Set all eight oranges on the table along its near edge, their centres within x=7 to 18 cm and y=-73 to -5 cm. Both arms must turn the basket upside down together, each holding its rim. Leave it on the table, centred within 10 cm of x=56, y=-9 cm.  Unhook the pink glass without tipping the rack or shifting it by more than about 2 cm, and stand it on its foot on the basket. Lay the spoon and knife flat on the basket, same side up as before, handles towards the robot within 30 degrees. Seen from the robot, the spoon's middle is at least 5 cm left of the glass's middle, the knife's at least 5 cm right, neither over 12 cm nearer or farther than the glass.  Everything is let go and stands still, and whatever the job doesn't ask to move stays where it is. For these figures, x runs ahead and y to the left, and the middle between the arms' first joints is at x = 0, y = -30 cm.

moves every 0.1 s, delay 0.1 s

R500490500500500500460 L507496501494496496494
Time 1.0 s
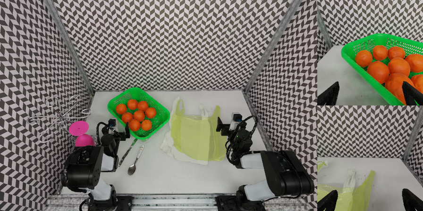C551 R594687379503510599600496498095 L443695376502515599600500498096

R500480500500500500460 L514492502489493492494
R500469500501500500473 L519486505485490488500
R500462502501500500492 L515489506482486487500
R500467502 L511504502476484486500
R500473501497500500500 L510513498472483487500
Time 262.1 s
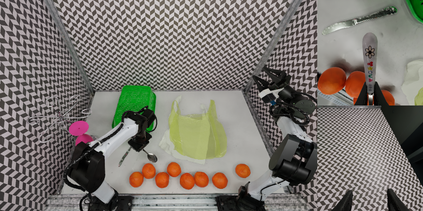C551 R602611382427471562526405485050 L477699339497600498562503578011

L513514501502469498490
L510526500502481498490
L506537499501491498490
L506541500501496498490
L508525503503499497490
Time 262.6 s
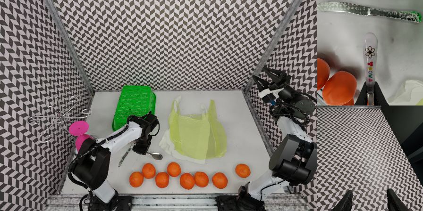C551 R602611382427471562526405485050 L479712338496600497534505594011

L509509505504500496490
L509497506504500496490
L507495503503500497490
L505495499
L504494498
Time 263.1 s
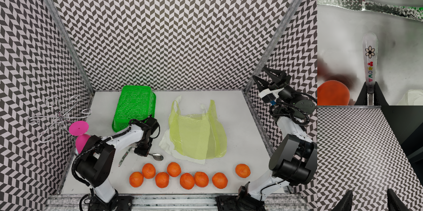C551 R602611382427471562526405485050 L480715340498600500533501594011

L503494497
L503495497
L503495497
L503494497
L503494496
L503495496
L503495496
L503494496
L503501496
L503509496
L503513496
L503514497
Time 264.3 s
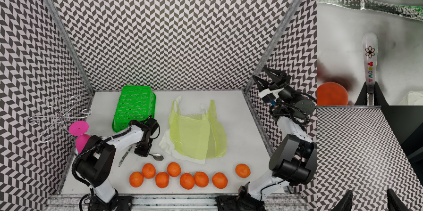C551 R602611382427471562526405485050 L480717340498600500533501595011

L505510499
L505505500
L505503500
L504504499
L503506497
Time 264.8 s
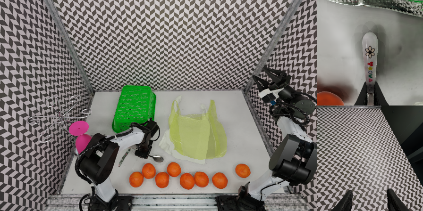C551 R602611382427471562526405485050 L481722340499600500533500595011

L503507497
L503505498
L504502498
L504499498
L503498498
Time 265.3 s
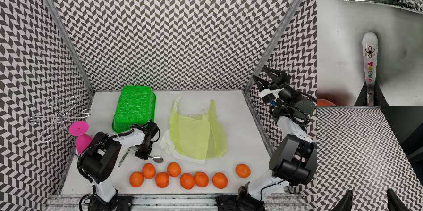C551 R602611382427471562526405485050 L481725340499600500532500595011

L503497497
L502497496
L502497496
L502497496
L502497496
L502497496
L502497497
L502497497
L501497497
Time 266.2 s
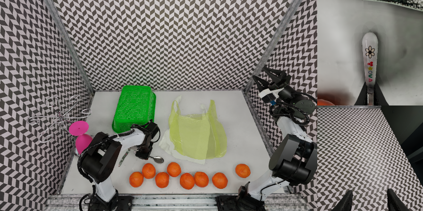C551 R602611382427471562526405485050 L481725340499600501533500594011

L501497498
L501497498
L501497498
L501497498
L501497498
L501497498
L501497499
L501497500
L501497501
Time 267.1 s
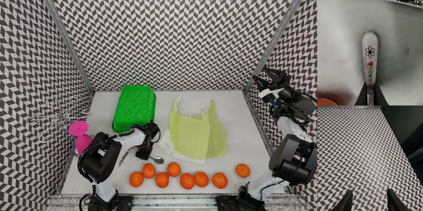C551 R602611382427471562526405485050 L481725339499600500533501594011

L501497501
L501498501
hold
hold
hold
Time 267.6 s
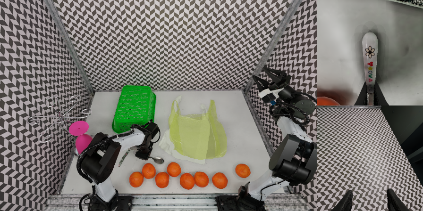C551 R602611382427471562526405485050 L481725339499600500533500594011

L501499501500500500530
L501499501500500500530
L501498501500500500522
L501498502
L500486502
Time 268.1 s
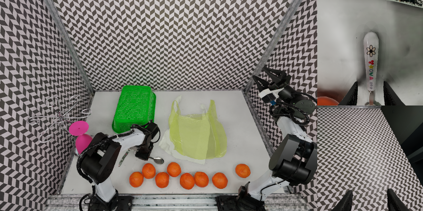C551 R602611382427471562526405485050 L481725338499600499533501594039

L500474503
L500464504501509499500
L499462504501517499500
L497467501499537501500
L496473498498554502500
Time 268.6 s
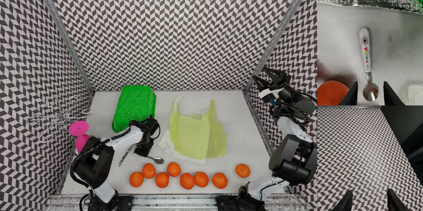C551 R602611382427471562526405485050 L482713340501600502546498589039

L497475498498567502500
L497474498499574502500
L498475500501577501500
L499477501502578500500
L499486502508578498500
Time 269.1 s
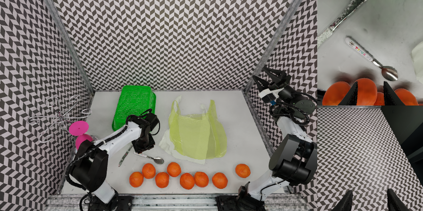C551 R602611382427471562526405485050 L481704338500600501597499524039

L500493504513577496500
L501499505517577493500
L504503507519577492500
L506509512519576487500
L509512514517577484500
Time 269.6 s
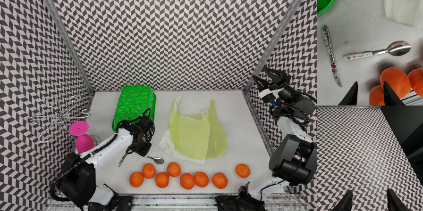C551 R602611382427471562526405485050 L478703336513599509578496437039

L510517514514577479500
L512519512512579476500
L513523509510580474500
L513525504509581473500
L513515504508560477500
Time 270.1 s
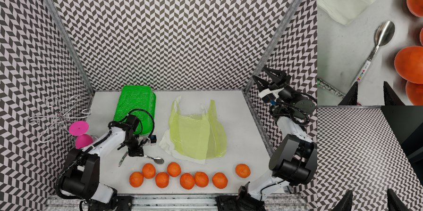C551 R602611382427471562526405485050 L477711338535593494510490401039

L512503506509539481500
L511495504507522486500
L508495504504511491500
L506496505502505493500
L505498505501502495500
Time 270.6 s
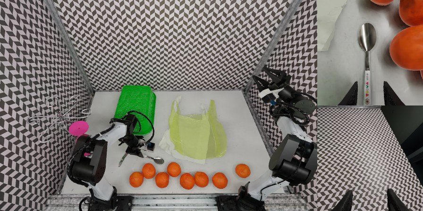C551 R602611382427471562526405485050 L479714338543588483467497406039

L505498505500501495500
L504498505500500496500
L504498505500500496500
L504498505500500496500
L504499505500500496500
L504499505500500496500
L504498505499500496500
L504498505499499496500
L504498505499499496500
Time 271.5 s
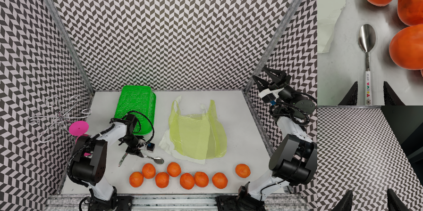C551 R602611382427471562526405485050 L479713338544588482465499406039

L504499505499499496500
L504499505499499496500
L505509504499499496500
L506517504499499496500
L506518504499499496500
L505521502499499497500
L505519502500499497500
L505519502500499497500
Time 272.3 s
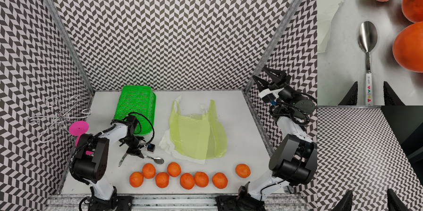C551 R602611382427471562526405485050 L480717339544588483465499406039

L504516503499499497500
L504514503499499497500
L504514503499499497500
L504515501499499497500
L504515501498499497500
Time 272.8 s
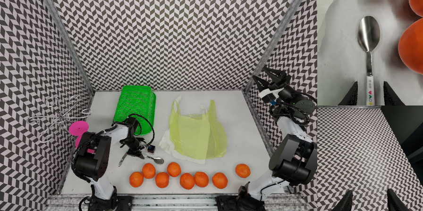C551 R602611382427471562526405485050 L480722339544588484465500406039

L503515500498499497500
L504512501498499497500
L503509500498499497500
L504507500499499497500
L503506500499499497500
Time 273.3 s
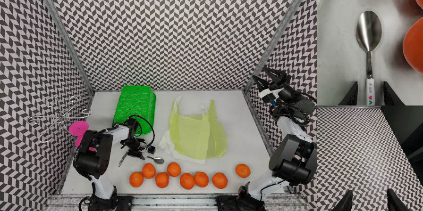C551 R602611382427471562526405485050 L480724339544588484465500406039

L503506499498499497500
L503505500498499497500
L504505499498499497500
L504505499498499497500
L503505500498499497500
L503505500498499497500
L503505499498499497500
L504505499498499497500
L504505499498499497500
L504506499498499497461
L505506499498499497461
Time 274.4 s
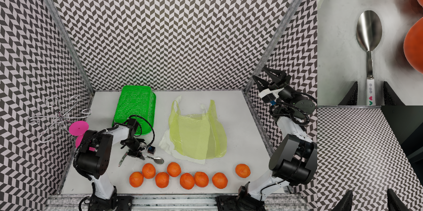C551 R602611382427471562526405485050 L480724339544588484465500406029

L505506499498499497482
L504506499498499497490
L504506499498499497490
L504506499498499497490
L503485499498499497490
L503464499498499497490
L503444499498499497490
L504429503500499497490
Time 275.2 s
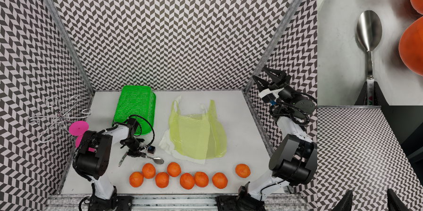C551 R602611382427471562526405485050 L480718339545588483465500406011

L501428502498499497490
L497434499495498498490
L489446510494488498490
L482455522494477498490
L475463536495468498490
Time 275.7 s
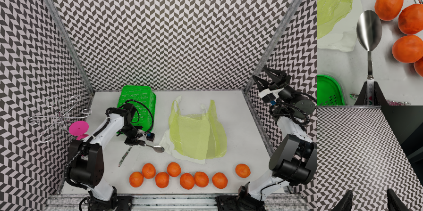C551 R602611382427471562526405485050 L479696345546588488470503405011

L474467545496464498490
L475476547497463497490
L476485547497462497490
L478493544497461497490
L479495546499461498490
